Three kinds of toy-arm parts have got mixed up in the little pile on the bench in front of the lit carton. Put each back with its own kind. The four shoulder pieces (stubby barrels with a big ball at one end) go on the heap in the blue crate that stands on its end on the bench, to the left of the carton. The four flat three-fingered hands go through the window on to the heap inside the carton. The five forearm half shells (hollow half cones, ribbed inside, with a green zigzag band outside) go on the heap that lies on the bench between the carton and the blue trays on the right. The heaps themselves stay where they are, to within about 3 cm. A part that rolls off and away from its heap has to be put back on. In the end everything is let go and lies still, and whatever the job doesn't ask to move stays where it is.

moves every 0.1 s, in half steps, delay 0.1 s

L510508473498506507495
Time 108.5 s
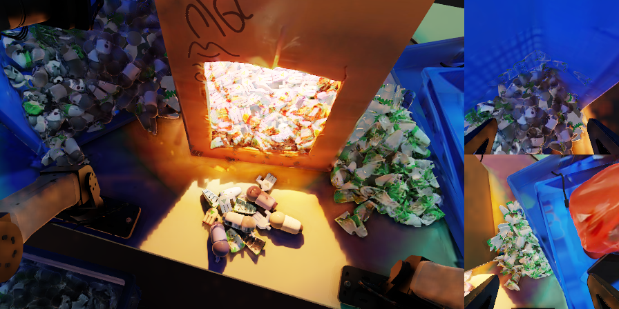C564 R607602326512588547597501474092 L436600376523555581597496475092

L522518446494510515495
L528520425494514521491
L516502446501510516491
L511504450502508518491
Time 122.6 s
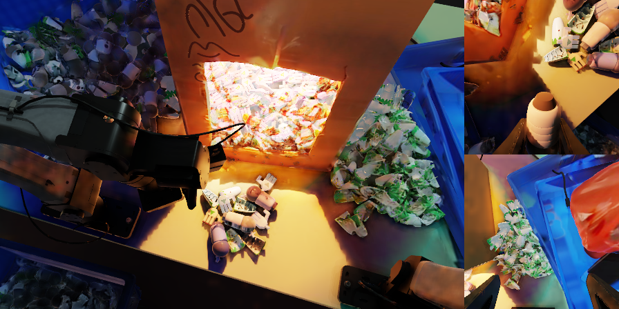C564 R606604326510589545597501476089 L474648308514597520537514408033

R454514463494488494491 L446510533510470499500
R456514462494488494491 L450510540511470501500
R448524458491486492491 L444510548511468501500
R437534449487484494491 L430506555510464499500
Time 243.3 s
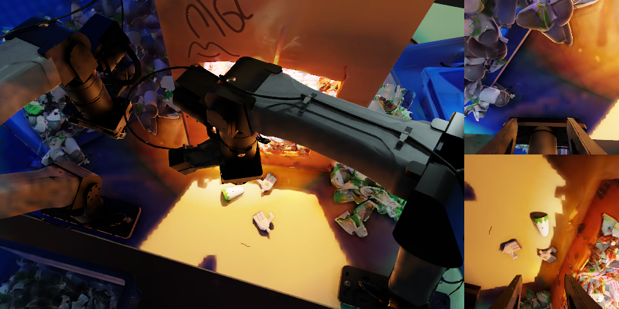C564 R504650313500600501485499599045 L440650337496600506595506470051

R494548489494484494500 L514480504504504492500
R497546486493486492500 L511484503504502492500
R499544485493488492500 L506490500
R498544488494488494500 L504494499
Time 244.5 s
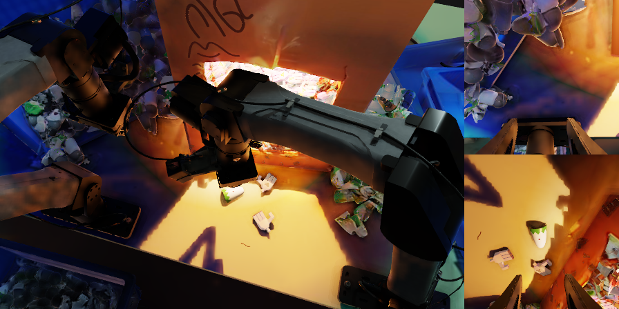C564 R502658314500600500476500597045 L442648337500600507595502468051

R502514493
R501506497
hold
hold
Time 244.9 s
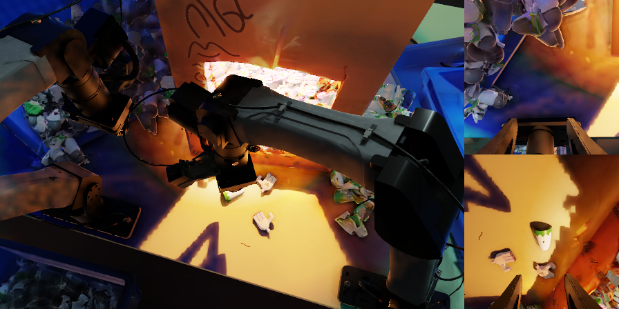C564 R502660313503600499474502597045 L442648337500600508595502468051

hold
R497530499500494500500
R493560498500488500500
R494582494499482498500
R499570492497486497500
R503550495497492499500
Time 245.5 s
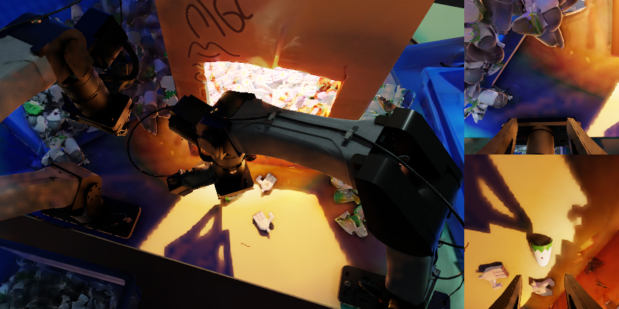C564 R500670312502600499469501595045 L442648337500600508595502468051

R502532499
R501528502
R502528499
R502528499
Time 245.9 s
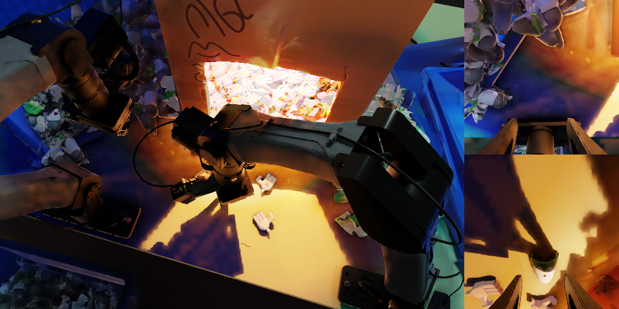C564 R501676312502600499466501594045 L442648337500600508595502468051

R502524499
R500520500
R500514500
R501510502
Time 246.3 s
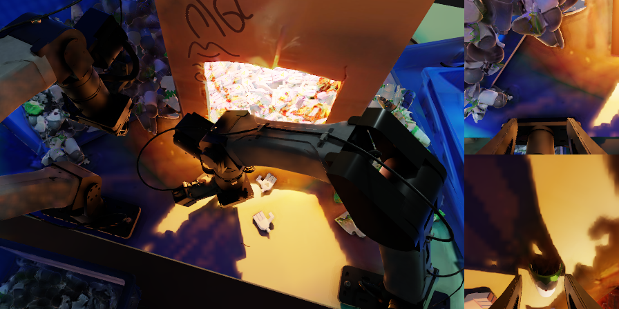C564 R501680312502600499466502594045 L442648337500600508595502468051

R501506502
R501502504
R501502502500502500495
R501502504500502500495
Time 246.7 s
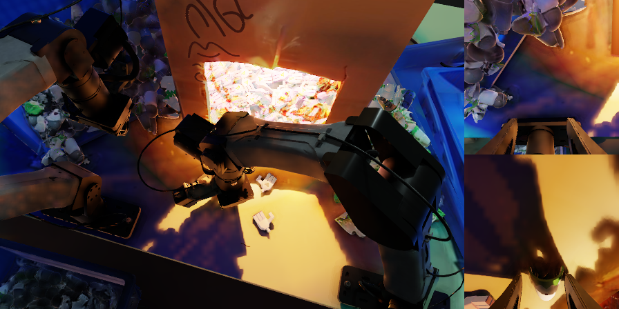C564 R501680312502600499466502594044 L442648337500600508595502468051

R501502502500502500491
R501502504500502500491
R501502502500502500491
R501502502500502500491
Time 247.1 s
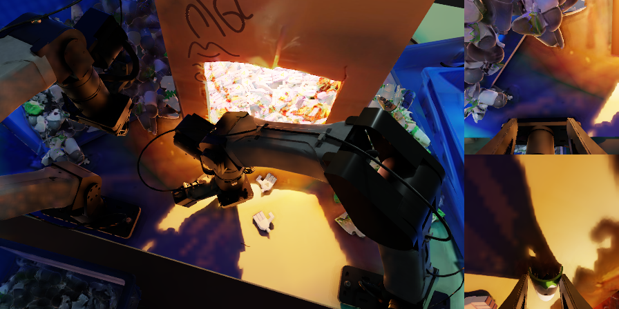C564 R501680312502600499466501594033 L442648337500600508595502468051

R501502502498502501491
R503502501498502501491
R502502499497502499495
R500500500498500501495
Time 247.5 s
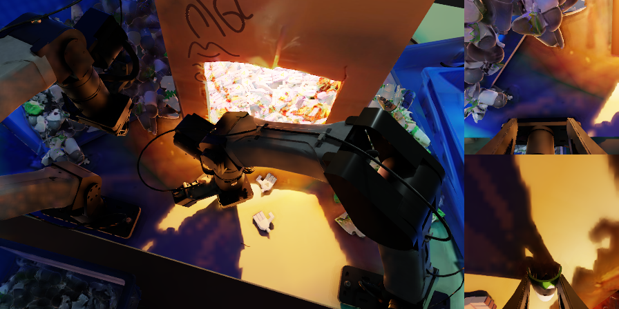C564 R501680312502600500466501594029 L442648337500600508595502468051

R488464508504500507495
R474428517509500514506
R474400517510500516500
R471376520512500517500
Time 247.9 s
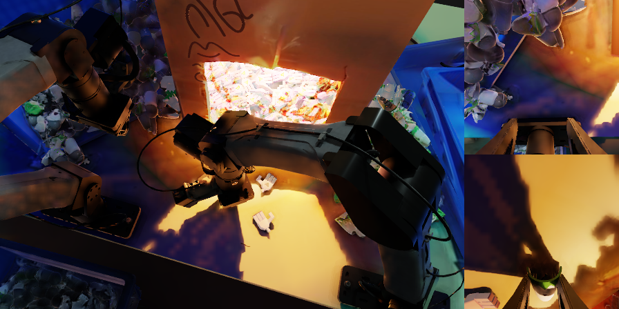C564 R501679311503600498466503594029 L442648337500600508595502468051

R478388516511500515500
R481412513508500512500
R492438507504500507500
R496448506504500505500
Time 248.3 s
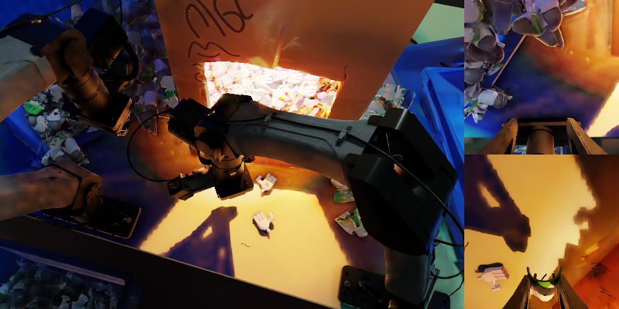C564 R501669311503600498466503594029 L442648337500600508595502468051

R494450506504500505500
R491454509506500506500
R485460511507500508500
R485464513508500510500
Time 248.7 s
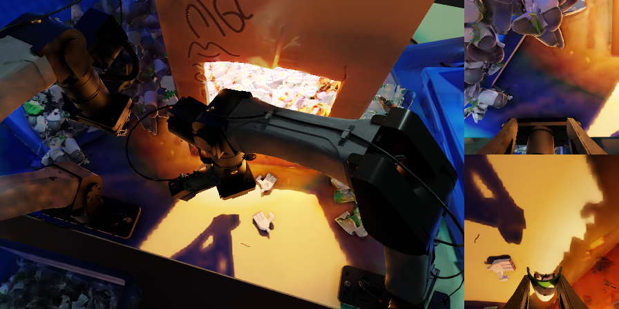C564 R502667310506600496466506594029 L442648337500600508595502468051

R485464513508500510500
R485466513508500510500
R485466511508500510500
R489468510507500508500
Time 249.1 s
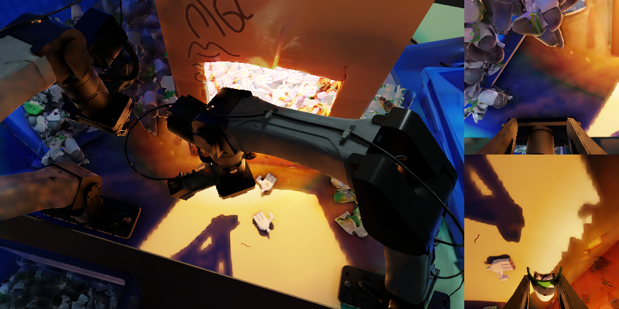C564 R501666311505600496466505594029 L442648337500600508595502468051

R494474506506500506500
R496478506506500504500
R499488504
R501496502
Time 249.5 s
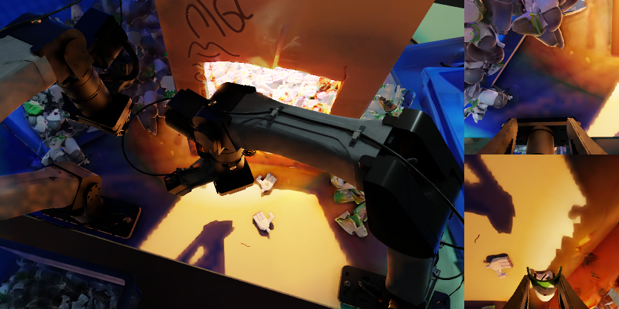C564 R500663312502600499466502594029 L442648337500600508595502468051

hold
hold
R532496496503510501500
R560492490505520503500
R587490483505528503500
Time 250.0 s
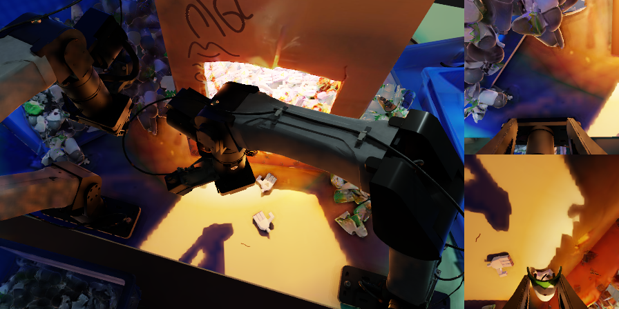C564 R502662311501600500468501595029 L442648337500600508595502468051

R570498489504524501500
R572506489502524499500 L511496484500496500518
R577512485502526499500 L523492467499492498518
R593508482502532499500 L530488456501484497508
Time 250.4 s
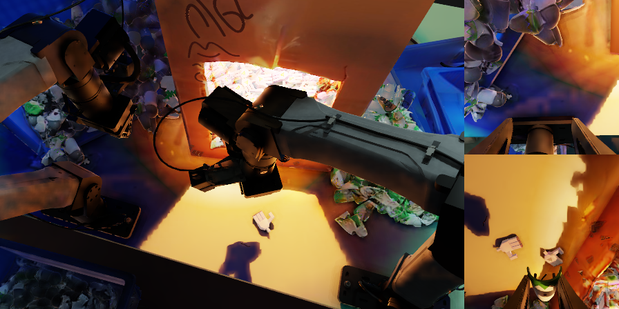C564 R513658310497600504479496598029 L443648335500600507594502467064

R570506487502526499500 L521492470501480497500
R568506488503526501500 L520492472501478497500
R577512485500528500500 L521492470502478499500
R592510480501530502500 L526490464502476499500
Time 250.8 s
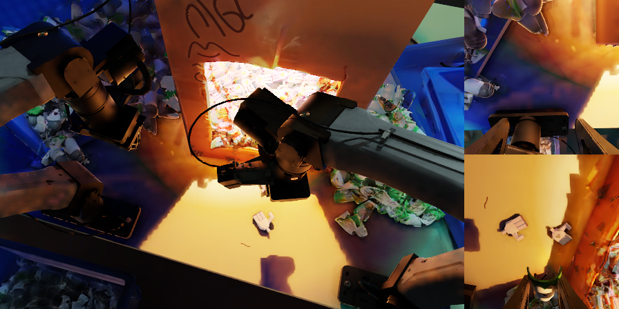C564 R524656308495600507492492599029 L448646328501600506595501469069

R569508485501524502500 L517492475504476499500
R567510486498524501500 L516492478504474499500
R575512485496526501500 L517492475504476499500
R590512480496530501500 L523490469504476499500
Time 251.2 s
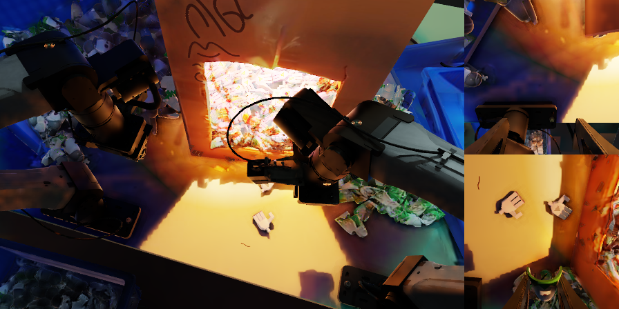C564 R536653307492599512507489599029 L452645322502600506597499474069

R568512482496522501500 L516492480504476501500
R565512480494522502500 L518492479503474501500
R573514480492524503500 L523492475503474501500
R585512478493526504500 L532492468503476501500
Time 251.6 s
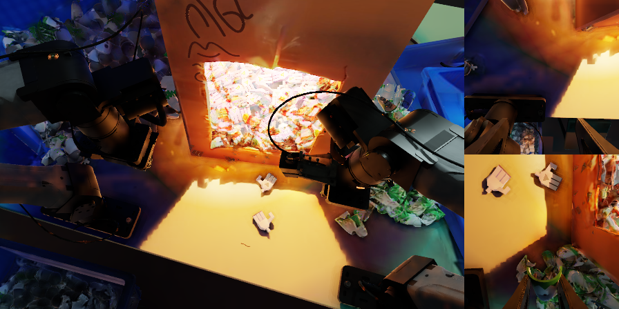C564 R549651306492598516523486596029 L456643317504600507598497479069

R558514483494516506500 L521496480503476503500
R554514484494514506500 L530496477503472503500
R563516485490518508500 L543492471503472503500
R573512486491522509500 L553488463503470501500
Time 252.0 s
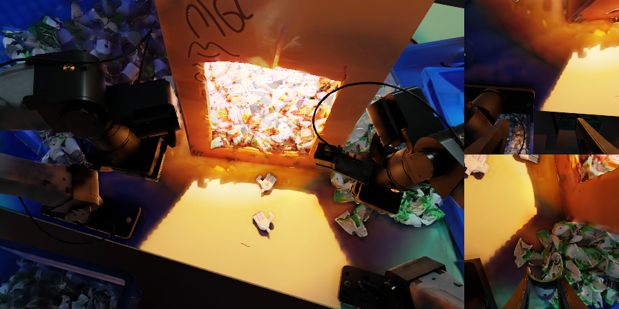C564 R561649306491598520539485591029 L461642311503600506599498485069

R566510495491520511500 L561490469503468501500
R557510500492518513500 L571490474501466502500
R555508507492518513500 L578492476500468500500
R530508507493508511500 L556498483502476499500
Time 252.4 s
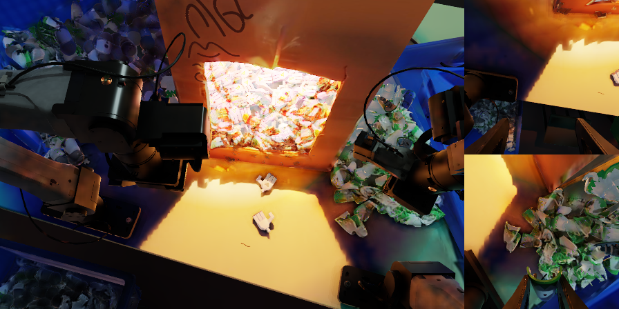C564 R575648306491597521556488582029 L471639304501600506600499495069

R520502523493508511500 L556498485500478500500
R521498537494514513500 L568498488498478501500
R530496547494524513500 L585498484498476501500
R518500534496518512500 L559504487499482503500
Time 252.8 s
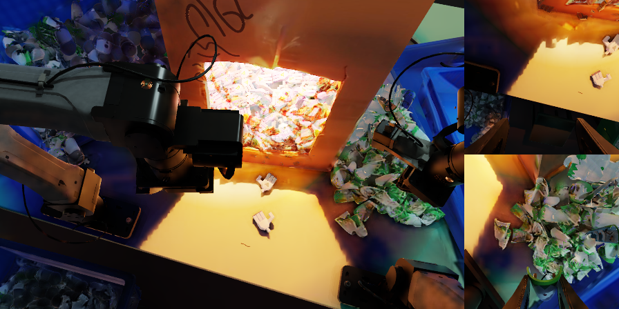C564 R581647309490598519564492576029 L482637302501600506600499505069

R511500545497520509500 L559506487496482501500
R507500559495526510500 L570506487494482502500
R510500575493534511500 L586508486494480502500
R506506551493526511500 L559512489495484504500
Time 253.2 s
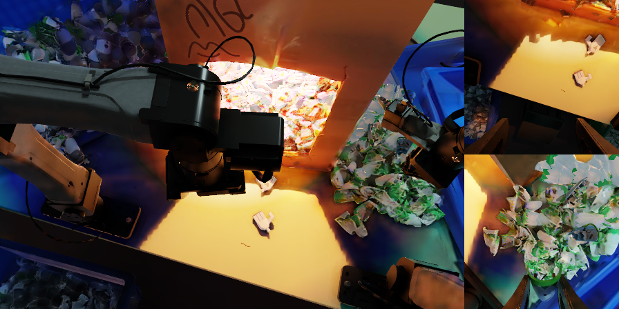C564 R584646317490598520572494569029 L493636300501600505599498512069

R503508552492528509500 L558520489495484504500
R499508561492530507500 L566524490494482502500
R500508576492536507500 L583532489495480504500
R498516575489538506500 L577552489496478506500
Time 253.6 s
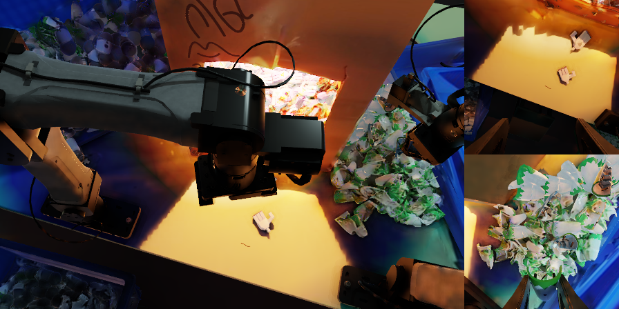C564 R585645326490598519581497558029 L504638298501600503598499519069

R496520571489540506500 L568562490495478504500
R494522565491538503500 L554566492496480506500
R495522548491530503500 L540554493497484505500
R496524537492526503500 L528550495497486503500
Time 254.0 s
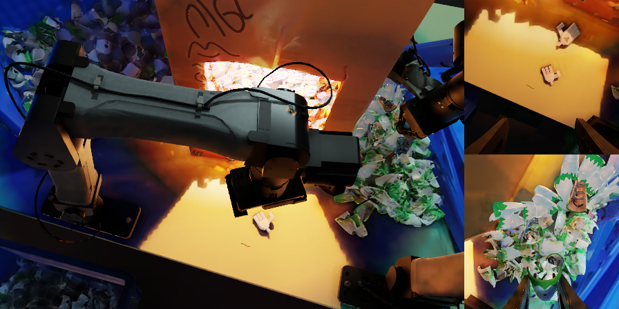C564 R585645336491598518590500543029 L514646297500600501596500527069

R496528533492522503500 L520548497499488503500
R495530529492520503500 L512550498499490504500
R496530525492518501500 L502554499499492509500
R494526521494514500500 L496556499499492511500
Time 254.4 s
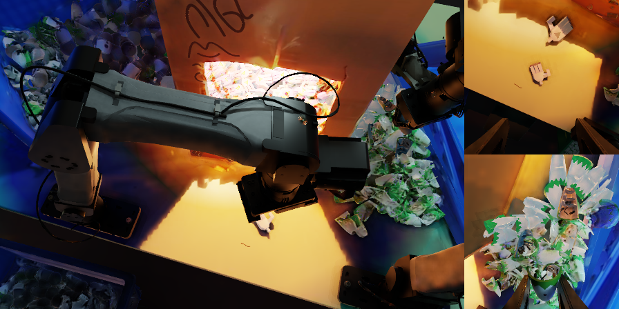C564 R585647340492598517594502533029 L520649296503600500595497531069

R494524521494512500500 L491554499500494513500
R494524521494510502500 L489554499500494513500
R496526520494510502500 L490554501499494511500
R496526518494510502500 L489554499499494511500
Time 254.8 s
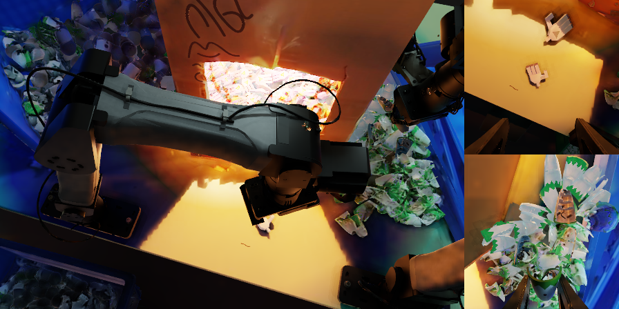C564 R585648342493598516596502527029 L521652296503600500595497532069

R493524517494508500500 L487550500500494513500
R494522515496504499500 L485544501500494513500
R494522513 L485538501499496511500
R495522510 L487536500499496511500
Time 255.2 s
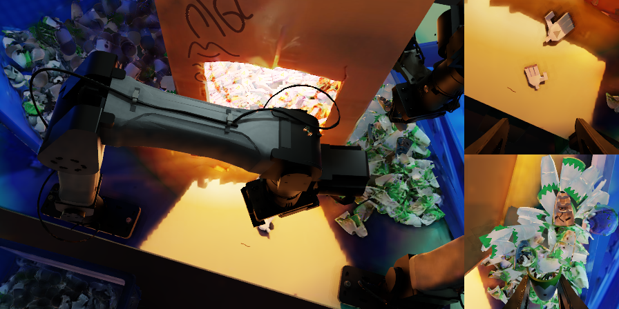C564 R585649343493598516597502524029 L521654296503600500594497533069

R494522508 L485536501499496511500
R494522508 L485534501499496511500
R494522506 L487530500499498509500
R495518504 L494516500
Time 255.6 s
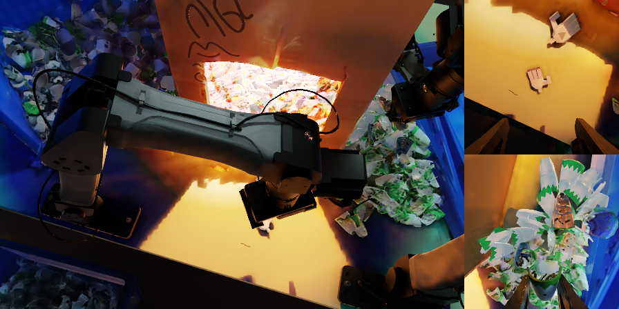C564 R585650344494599516597502524029 L520657296500600500594500534069

R499510503 L498506501
R500506500
R500502500
hold
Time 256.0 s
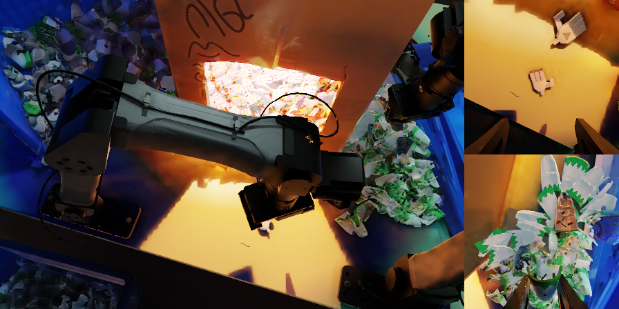C564 R585651344494599515597503524029 L519659296499600500594501534069

hold
R500508500498504501500 L498530507501498502495
R500516500498508501500 L498560513501496502495
R500522500498510501500 L492580520501494504493
R498518494496508501500 L491556516501496504495
R497526486492510503500 L492536509
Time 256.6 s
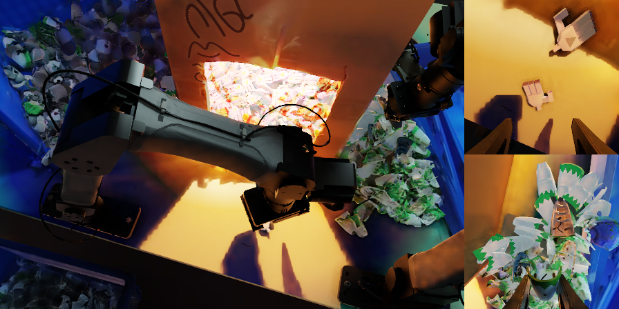C564 R585652346494598517598502521029 L519668297499600500593501536061

R497534486490512501500 L499524504
R497536484490512501500 L499526503
R499534484492510501500 L497528503
R499526484494508500500 L497526503
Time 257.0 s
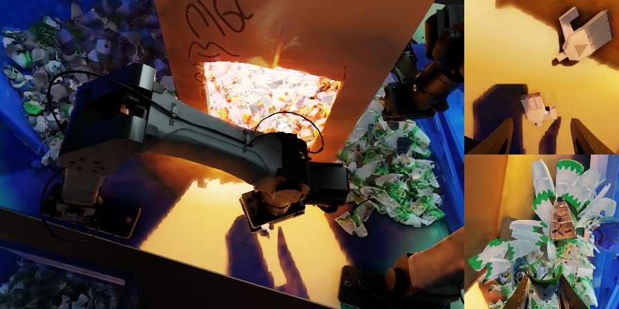C564 R585654347495599516599503516029 L519673298499600500593501537060

R499518484494504500500 L499524503
R499516484494502500500 L499522503
R499514484494502502500 L499520503
R499514484494500502500 L497514503
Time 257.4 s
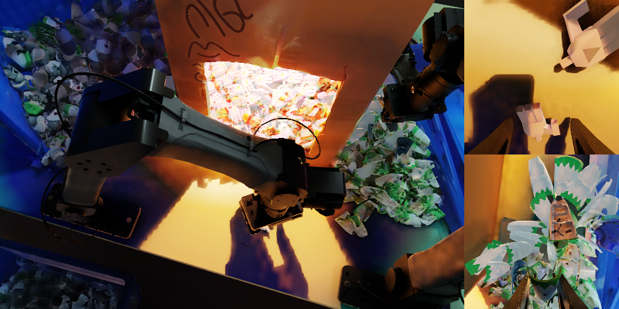C564 R585655346495599516599503513029 L519678298499600500593501537060

R499514484494500502500 L497508503
R500510487 L499502496
R500506494 L501500489500504500500
R501502497498500501516 L501502489500504500495
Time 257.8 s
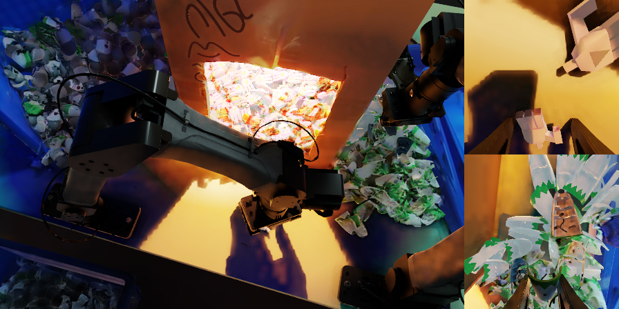C564 R584657345495599513599503513029 L519679298498600500593502537059

R502500499500500500516 L499500492500504500495
R502500499500500500509 L500500494501502502491
L497500492501502502491
L500500494502502499491
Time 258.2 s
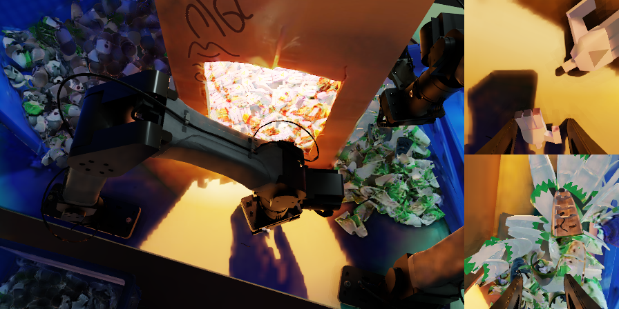C564 R584657345495599513599503513044 L519679298499600500593501537049

L502500493502504499491
L498500494501502502491
L499500496501502502491
L502500499500502500491
